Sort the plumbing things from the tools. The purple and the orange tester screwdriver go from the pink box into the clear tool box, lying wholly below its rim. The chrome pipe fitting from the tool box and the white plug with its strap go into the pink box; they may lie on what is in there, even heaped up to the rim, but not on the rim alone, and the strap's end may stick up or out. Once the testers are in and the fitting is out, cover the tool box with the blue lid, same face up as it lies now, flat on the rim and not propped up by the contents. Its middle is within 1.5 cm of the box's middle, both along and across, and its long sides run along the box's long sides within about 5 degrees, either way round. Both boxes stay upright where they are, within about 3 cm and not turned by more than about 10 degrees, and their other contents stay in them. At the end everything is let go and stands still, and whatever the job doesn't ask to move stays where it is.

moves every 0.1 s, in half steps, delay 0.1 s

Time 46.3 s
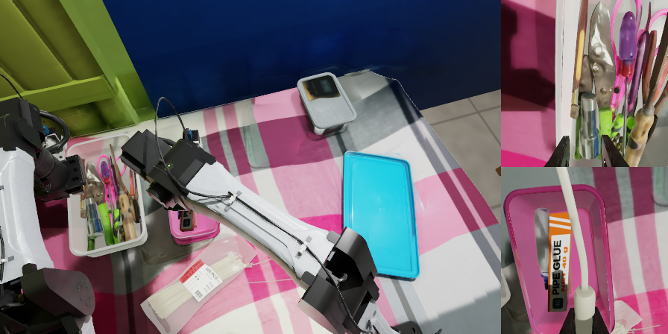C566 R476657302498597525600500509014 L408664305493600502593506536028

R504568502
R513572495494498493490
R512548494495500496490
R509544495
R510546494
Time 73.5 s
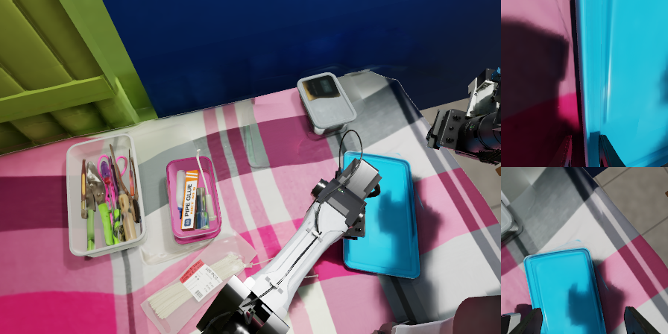C566 R599635323512592539595500469070 L558685290534594498593466486024

L497500496
L497500496
L497498496
L495498497
L495498497
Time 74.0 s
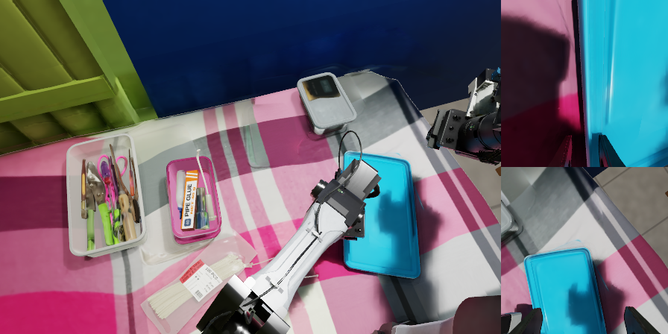C566 R599635323512592539595500469070 L558685290535594498593465486024

L495498497
L496498498
L496498498
L496498498
L496498498502498501476
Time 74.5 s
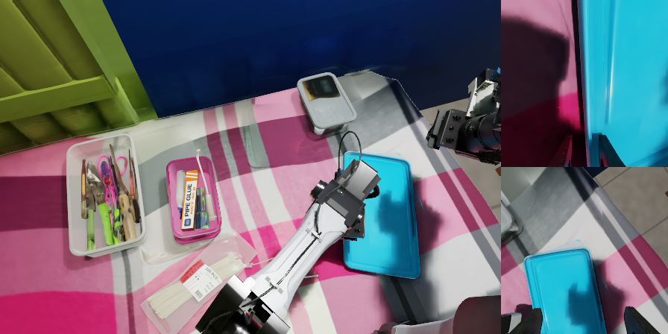C566 R599635323512592539595500469070 L558685289535594498593465486024

L498498499502500501476
L495502502501500503489
L497504507505500504490
L497504507505502504490
L497504507
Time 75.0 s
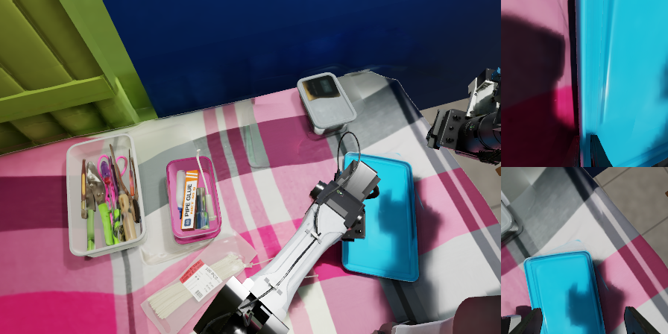C566 R599635323512592539595500469070 L558684288536593497592464488011

L498504508
L498502508
L498504508
L497506505
L497508505
L496508505
L496510503
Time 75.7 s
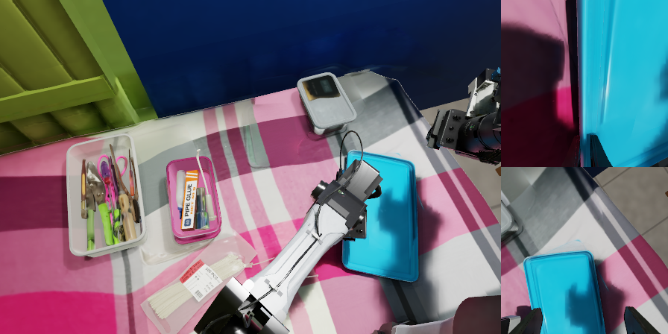C566 R599635323512592539595500469070 L559683289536593499592465486011

L496510503
L496510500
L496510500
L496510500
L496510498
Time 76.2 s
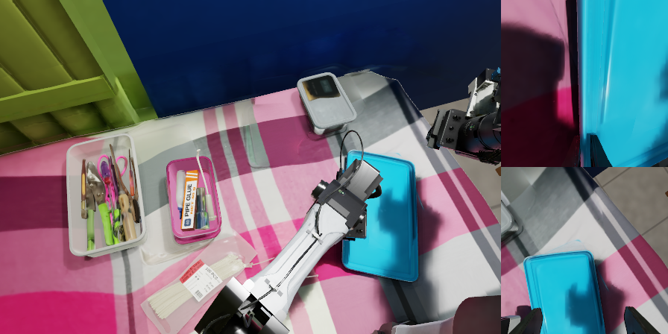C566 R599635323512592539595500469070 L559683289535594498593465486010

L496510498
L498508499
L498508499
L498508499
L498506499
L498504499
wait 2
L499478502504500497490
L502452505508500493490
L494426504508500493490
L486400502508500493490
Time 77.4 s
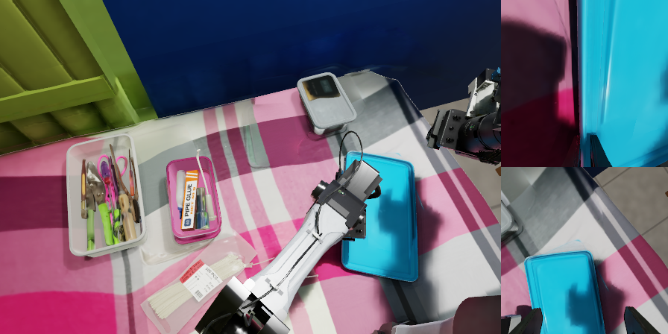C566 R599635323512591539595500469070 L558684289535594498593465486010

L477376502508500493490
L472352507510500489490
L478334514512500484491
L495350515512500479491
L500344513513500473492
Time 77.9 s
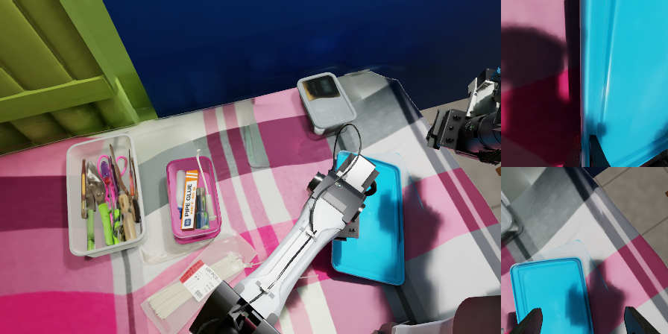C566 R599635323512591539595500469070 L549676288526597496596474487008

L511364505511500472493
L518374504511502472494
L525382503512502470494
L528388502510502469494
L528396498507502470494
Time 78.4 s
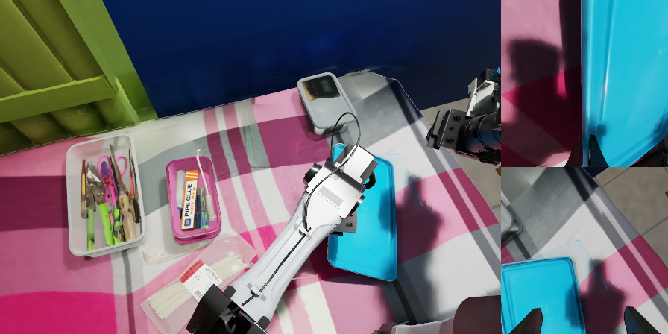C566 R599635323512591539595500469070 L547672289524597497596476487007

L527396499507500470494
L526404497507500472494
L521420492505500476494
L518444491501502480494
L512472493497500488494
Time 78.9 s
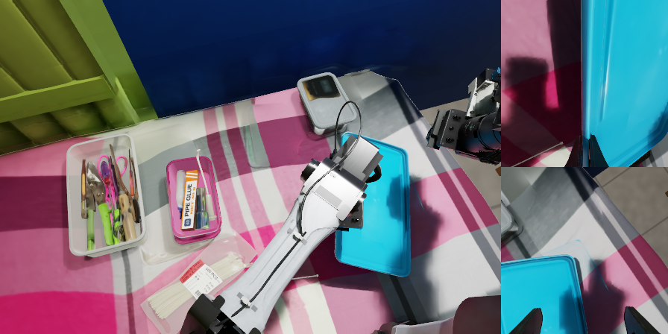C566 R599635323512591539595500469070 L550659290534594502593466485007

L507500494495500496494
L504512497
L500512500
L500512500
L500512500
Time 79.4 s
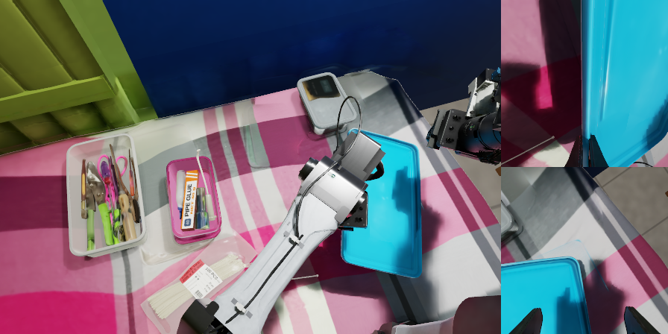C566 R599635323512591539595500469070 L551657289537593501592463485007

L500512500
L500512500
L500512500
L500512500
L500512500
L500512500
L500512500
L500510500
L500510500
L500508500
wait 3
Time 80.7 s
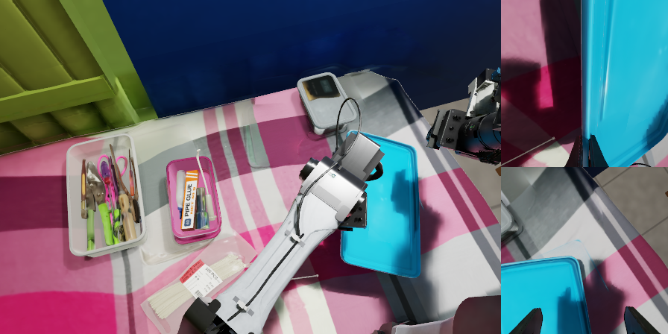C566 R599635323512591539595500469070 L551659289536593500592464486007

L469494501500498496494
L439488502499496493494
L411472495496494489494
L434440500505496485494
L442424497508500479494
L440430491506502478494
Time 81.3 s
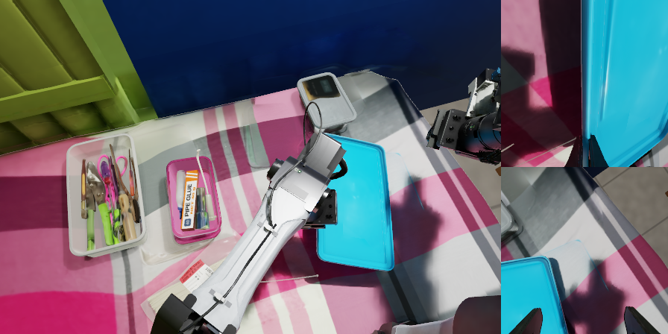C566 R599635323512591539595500469070 L537662291537593501593463493007

L430442484503504479494
L444450491504502482494
L444452493506502483494
L441452490506502483494
L430452484504502482494
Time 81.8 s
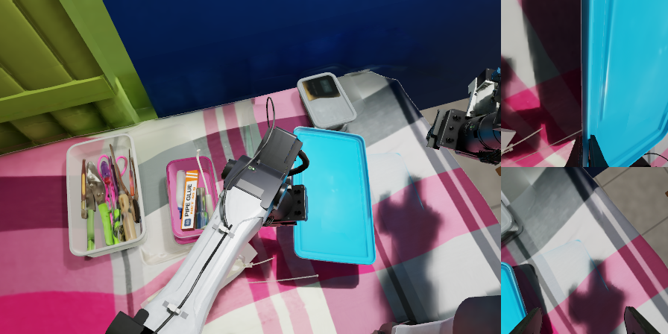C566 R599635323512591539595500469070 L524659290543590501590457497007

L446452492505502485494
L445454494509504486494
L440460487507504490494
L428462484505504489494
L443462489507504490494
